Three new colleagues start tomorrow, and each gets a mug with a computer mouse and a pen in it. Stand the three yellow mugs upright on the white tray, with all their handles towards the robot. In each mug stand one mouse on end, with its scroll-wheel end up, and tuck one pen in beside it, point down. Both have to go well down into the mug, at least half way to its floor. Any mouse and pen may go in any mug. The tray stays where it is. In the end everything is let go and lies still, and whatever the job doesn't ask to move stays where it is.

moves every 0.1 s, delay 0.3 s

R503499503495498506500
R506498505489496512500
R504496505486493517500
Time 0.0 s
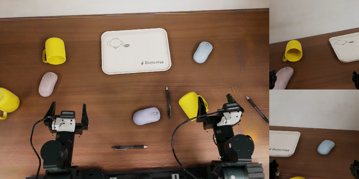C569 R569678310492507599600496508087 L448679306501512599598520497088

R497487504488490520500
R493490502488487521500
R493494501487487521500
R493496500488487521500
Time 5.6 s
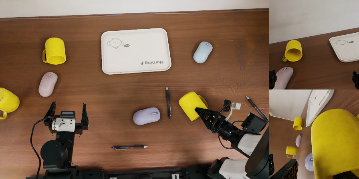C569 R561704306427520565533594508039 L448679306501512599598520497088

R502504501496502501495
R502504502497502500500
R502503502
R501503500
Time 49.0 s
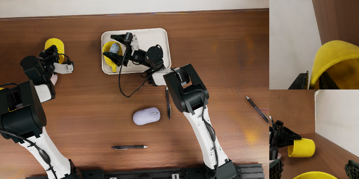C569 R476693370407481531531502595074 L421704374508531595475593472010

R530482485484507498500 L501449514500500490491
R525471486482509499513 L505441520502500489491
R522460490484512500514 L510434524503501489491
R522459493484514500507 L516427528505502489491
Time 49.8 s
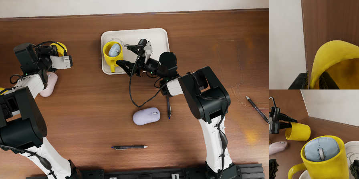C569 R492694361411503546545529585087 L424701372514554583497584445010

R504482500501503502500 L504432524519504503491
R503482500502502502500 L504432524519504504491
R508480496495505501500 L509424528515504500491
R507485496494504501500 L506430524514503500491
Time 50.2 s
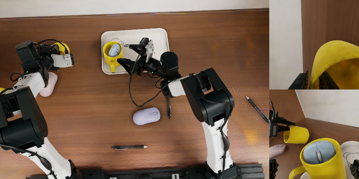C569 R493694361413503549547531583087 L425701373515555582500583445010

R510487494489507500500 L512441520507502496491
R513493491484509499500 L518460515499502491491
R516495487480511499500 L525468515495502488491
R516491488481511501500 L529465517497502487491
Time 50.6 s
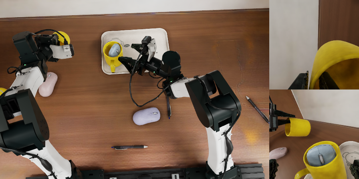C569 R495689360415507552551536578087 L428687379518548586500587451010

R514492487480511502500 L530463518498501487491
R513496485479511502500 L531465517497501486491
R512499484479512502500 L532469515496500486491
R510498483479512503500 L533472514495500485491
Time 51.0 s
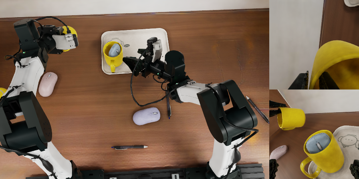C569 R501688356422522558560552561087 L438679381527553580510581442010

R510500482479512504500 L535478513494500485491
R511501482479512504500 L536482513493499484491
R511503481479513504500 L537485512493499484491
R510504480479513504500 L537486512492498484491
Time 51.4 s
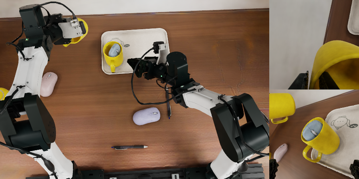C569 R506688350429537560566565537087 L449669383535555576521575437010

R509504480479514505500 L538487510492498484491
R510505480479514505500 L538489510492497485491
R510504480479515505500 L539492508491496485491
R510503480479515505500 L539494508490496485491
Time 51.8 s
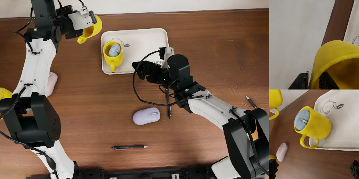C569 R510690343437550559568573511087 L462664384542556571532565431010

R510503480480516505500 L538497507489494486491
R510503481480516505500 L537499508489493487491
R510505480480516504500 L535504507488492488491
R510506480480516503500 L533509506488491490491
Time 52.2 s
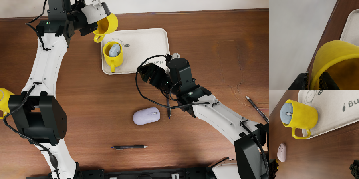C569 R515691336444562555565574482087 L476661384549557566542552425010

R509504481481515502500 L529513505487489492491
R509503482481515502500 L527516505486489494491
R507500485482515502500 L523519506486488496491
R506497487483515503500 L520521506487488498491
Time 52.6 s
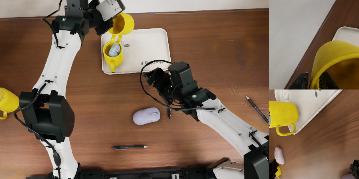C569 R521695327453575546559566454087 L490662383552560561550536422010

R505495489483514503500 L514525506487489501491
R506496488482514502500 L510527505487490503491
R505495490482513502500 L506529506488490504491
R505497490482513503500 L503530505488491505491
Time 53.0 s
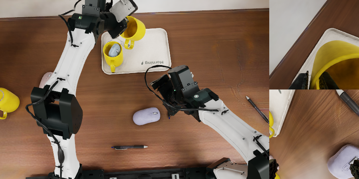C569 R526699319461586533551550430087 L498668381548569554558522421010

R504499491481513503500 L500530504488492507491
R503503490478513503500 L498531503489493507491
R500507492477512503500 L496530503490493507491
R498509493477512504500 L495531502489493507491
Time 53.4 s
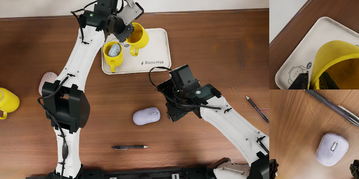C569 R530699313466592519541533415087 L501677379541580544562511423010

R494512495478511504500 L495530503489494507491
R492513497480510504500 L495528504490494506491
R490512499484509504500 L496524505493495505491
R490511501490506504500 L497520507496497503491
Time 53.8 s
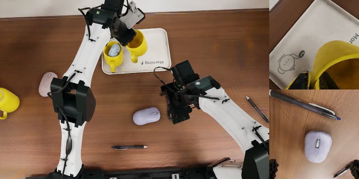C569 R532703308468595501530511405087 L500685376532588534566505425010

R490509503494504504500 L498517507499498502491
R491509504496502503500 L498516507
R491511504497501502500 L498518506
R491512502497500502500 L497523502498499503491
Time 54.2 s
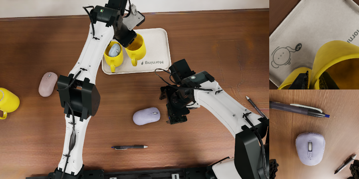C569 R531707307466594492523499403087 L499690377529591529568502427010

R492513501497500502500 L497525501497499503491
R493512499497500501500 L497522500497500503491
R494511496496499501500 L497517501
R495510495495499501500 L498517501
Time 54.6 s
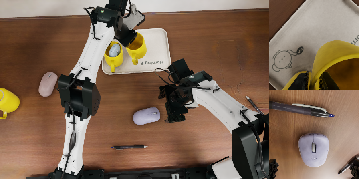C569 R530708309465593493521501402087 L500692378529591531569503428010

R495510495495499501500 L498517501
R495509495496499501500 L498516501
R495509495496499501500 L498517501
R496507496497499501500 L498516501
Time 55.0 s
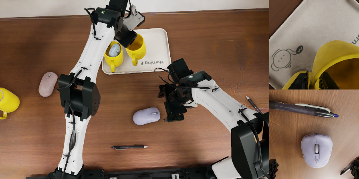C569 R529709309465593493520501402087 L500692378529591531569503428010

R498504497 L498516501
R499502498 L498513500
L498507500
hold
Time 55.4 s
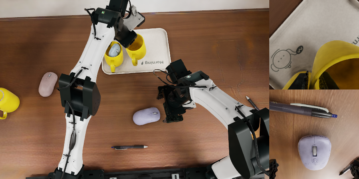C569 R529711308464593490521498402087 L499694378528591530569503428010

hold
hold
hold
R497507498 L503505499500503506491
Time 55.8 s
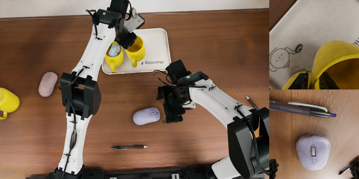C569 R528711308464593490521498402087 L499696378527592529569503428010

R495514496499499499500 L507511498499505513491
R493522494 L508516499500505512491
R493525494 L508516503503504509491
R493523495 L502510504503502505491
R494521495 L495510502501500503491
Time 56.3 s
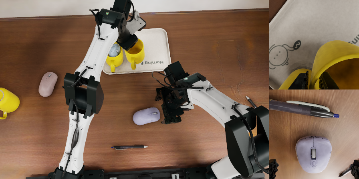C569 R526715308464593490523498403087 L501701377520595525565506425010

R494515499 L494507501
R494511502500502499500 L495503500
R497506503 L495498499
R500502502 L495498499
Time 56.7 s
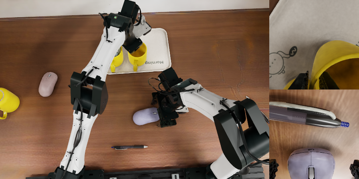C569 R523722306464593489523497403087 L503706378518595527563510423010

R502501501 L495498499
R502501501 L495498499
R502501501500500499491 L495498499
R502501501500500499491 L496498499
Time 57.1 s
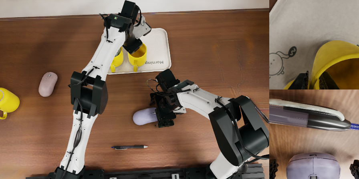C569 R522724307463592489522498403087 L503706378518595527563510423010

R501501501500500499486 L496499499500499501519
R501501502501500499491 L497499499500499501519
R501500502501500499467 L498498500500500501514
R501500502501500499471 L499496501
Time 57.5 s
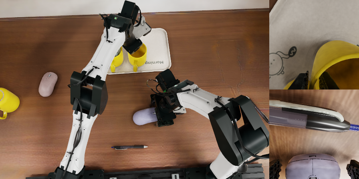C569 R522724307464592489522497403074 L503706378518595527563510423013

R497492508503500501482 L500495502
R492484514506500503481 L500495503
R492476514506500503481 L500489502
R493469513506500503490 L500483502503500499500
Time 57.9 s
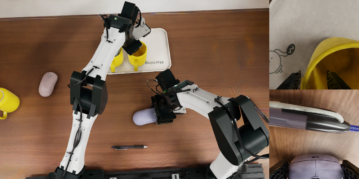C569 R522724307464593489522497403060 L502707377517595526563509423027

R493462513509498500490 L499475500504500499500
R492459515513496497490 L498468497503500499500
R490463519515493493490 L496465492
R492469521516492490490 L496465492501500499500
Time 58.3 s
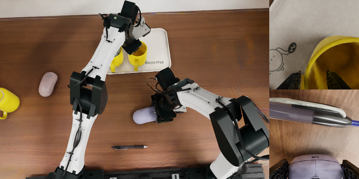C569 R522721308466593490522498403060 L502704377516595527563511423027

R494471523516492489490 L489464490503498498500
R495471525517492489490 L482463490506495496500
R495474524515493491490 L480468489506494497500
R495475524514493492490 L473478485505493497532
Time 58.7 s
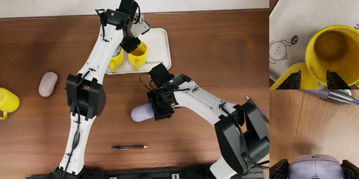C569 R520713310476597497530504405060 L500695373516595526563510423027

R495477523513493491490 L469491483504492497532
R494478523513493491490 L466501480501491497515
R494479523512493491490 L463504480502490497500
R495479523512493491490 L463504479503490497500
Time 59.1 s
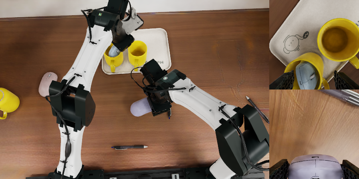C569 R519707316485599508537513408060 L492684369517592536567516428059

R495479524512493491490 L463505476503490497500
R496482519510494493490 L474504483501492497500
R496482520510495493490 L474506483501492496500
R496481521511494492490 L471510482503492496500
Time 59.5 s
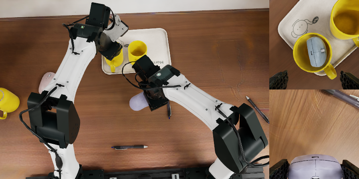C569 R517702321494598516544517412060 L479683362515589543574518435059

R494478524512494491490 L466512476503491495500
R495481519510495493490 L475508482502494496500
R496480520510495493490 L478508481502495495500
R496479521510494492490 L476511480503495494500
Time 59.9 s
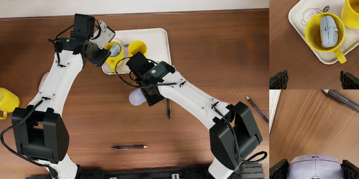C569 R515699326501597524550520416060 L468684357512586549580521443059

R495477524511493491490 L471514474503494493500
R496480519510494493490 L479511481502496494500
R497480520510494492490 L481511481502497494500
R496479521510494491490 L479512480503497494500
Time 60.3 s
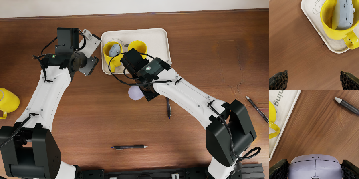C569 R514695331506595531555523420060 L457685351510583555585522452059

R494476524511494490490 L474514474504497493500
R496479519510495492490 L482511480503498494500
R497479520510495492490 L484511480503499494500
R497477521510494491490 L481513479504498494500
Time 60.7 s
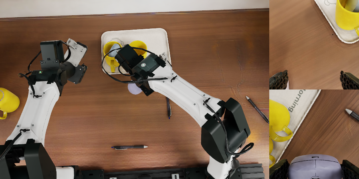C569 R513692336512592538561523424060 L446686344508579560589521460059

R496475524511493490490 L475515474505498493500
R497478519510495492490 L483513480503499494500
R498478519510495491490 L486512480504500493500
R497476520510494490490 L483512479505500493500
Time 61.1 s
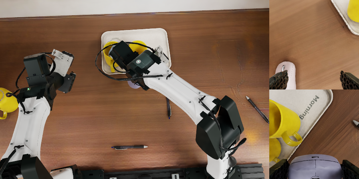C569 R511688341516588545566524429060 L436687337506575566592521467059

R496474523511493489490 L478513474506499492500
R498477518510495491490 L487511482505501493500
R498476518510495491490 L489512482505502492500
R497475520510495490490 L485514480506502492500
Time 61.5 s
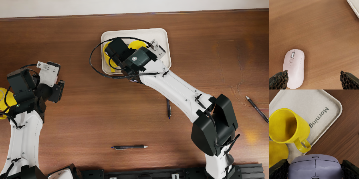C569 R510684346521583552572523435060 L426689330504570571595520475059

R496473523511494490490 L480516475506501491500
R498476518509495491490 L489513481505503492500
R498476518510495491490 L490509483507503493500
R497474520511494490490 L485508482509503493500
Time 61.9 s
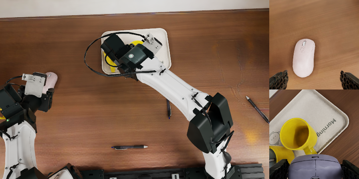C569 R509680351524577559577522440060 L417692323503566575597517482059

R496473522512494489490 L480509477510501492500
R497476517510495491490 L490509484508503493500
R498477516510495490490 L492512483508504492500
R498477517510495490490 L488513481509504491500
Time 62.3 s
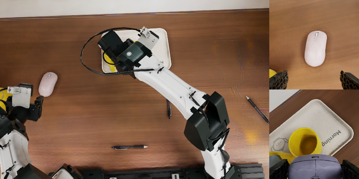C569 R508676356527571566582519446060 L406692316500560580598516488059

R498476519510495488490 L482515476510502491500
R499479515508496490490 L491511484509504493500
R499478515509496490490 L490507486511505494500
R498477516511495490490 L484506484512504493500
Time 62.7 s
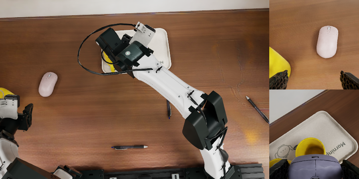C569 R507673360528564572586516452060 L398695308500555584599511493059

R499477517511495488490 L476505480513502493500
R503485510507496488490 L482499488513503497500
R505490507506497487490 L480497489514503498500
R505492508506496487490 L477499486515503497500
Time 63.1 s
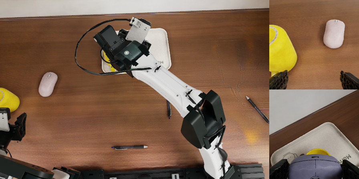C569 R504668366527554579589516458060 L391699300501550587600504497059

R505489509508496486490 L470501482515502496500
R507488506506497488490 L478499488514502499500
R508489504506497488490 L477499494515502501500
R508488503507497489490 L477501497515502499500
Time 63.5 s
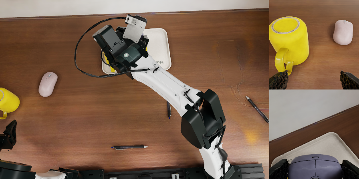C569 R503669369528546584593511464060 L382700294501542591600499499059

R509488502507498489490 L476505497514501497500
R510483500506498490490 L482504497513501497500
R509483500505500494490 L491503503510501497500
R509485500504501496490 L497503508508502497500
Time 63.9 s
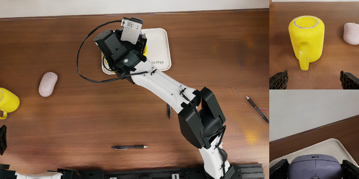C569 R503673371528540588595503469060 L373702291500534594600501499059

R508485500504501499490 L500504510506502496500
R507487500504502499490 L503507509505501493500
R507489501503502499490 L504508511504502493500
R506490502503502500490 L507509511504502491500
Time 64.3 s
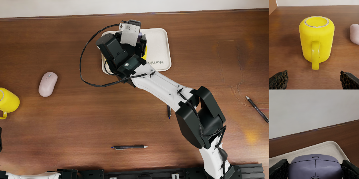C569 R503675372528537589596498471060 L370702291499530595600504500059

R506493502503502500490 L508511510504502491500
R505496502 L508512509503501491500
R506496501 L509512507503501490500
R506496501 L511512506503501489500
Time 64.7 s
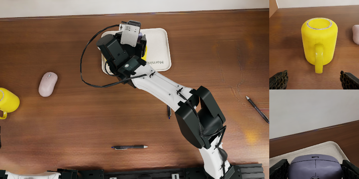C569 R503675372528536589596499471060 L368702293499530596600506499059

R506495501 L511512504503501490500
R506495501 L512512504502502491500
R506495501 L512512504502502491500
R506495501 L511512504503502492500
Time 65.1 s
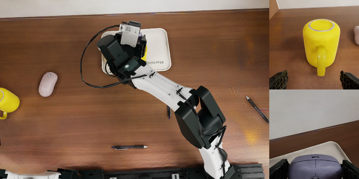C569 R503675372528536589596499471060 L368702294499529596600505500059

R505494501 L509508503503502493500
R504495501 L507503502503501495500
R503495501 L503498502
R501496500 L502498501
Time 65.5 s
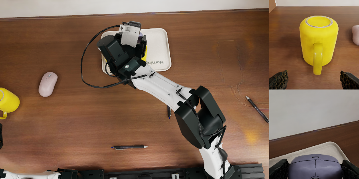C569 R503675372529535589595498470060 L370706295501529596600500499059

R500496500
R500496500
R500496500
R500497500
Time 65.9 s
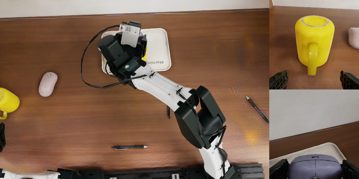C569 R504675372530534589595498469060 L371705295503527596600497498059

R500497500
R500497500
R500497500
R500497500
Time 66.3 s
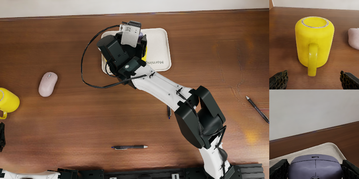C569 R504675372530534589595498469060 L371705295503526596600497498059

R500497500
R500497500
R503507499499500500490 L499502505499501501500
R507517499 L498504511
R507529499 L500508518
R507535500 L503512521498501497500
R504537502 L505514520497500493500
R502542503497499498490 L503513519497499493500
R501547503496499497490 L500510515497498494500
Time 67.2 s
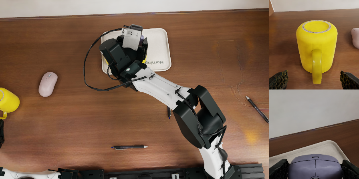C569 R505680371529533590595500469060 L370705300503525597600505495059

R501554503494499495490 L498509513497497494500
R500551503494499495490 L498507507497497495500
R499544504495498497490 L499507503497498495500
R499533503496498497490 L499506500497498496493
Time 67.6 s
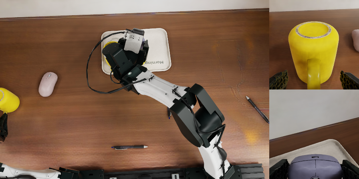C569 R505686372529532590595502469060 L370707306505525597600504494059

R500528502496499497490 L499506500497498498493
R499526501496499497490 L498505501498498499483
R500526500496499497490 L498505501498499499486
R500525500496499497490 L499504501498499499477
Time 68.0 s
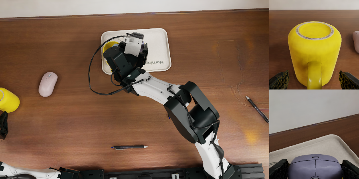C569 R505691373529532590595502469060 L370708307505525597600500495053

R500525500496499497490 L499503501499499499483
R500521500496499498515 L499500501499500501469
R500514500497499499515 L499500500500500500476
R500504500499499500512 L499499500500500501487
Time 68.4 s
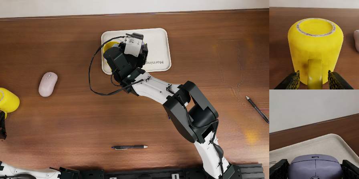C569 R505694373529532590595500469060 L370709307504527596600499496023

R501503500 L499500500500500500487
R500502500 L494491502501500504487
L489482503502500507490
R498494496 L494477502501500505490
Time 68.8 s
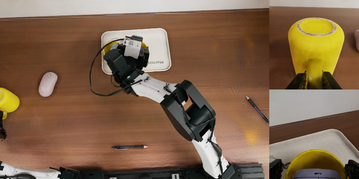C569 R505697373529534590595499470074 L370709307504527596600499496014

R497488492501500501500 L498472501501500504490
R495483483 L507461503501500498490
R494477477502501502500 L515451507503501493490
R493476478503501502500 L515453507505502495490
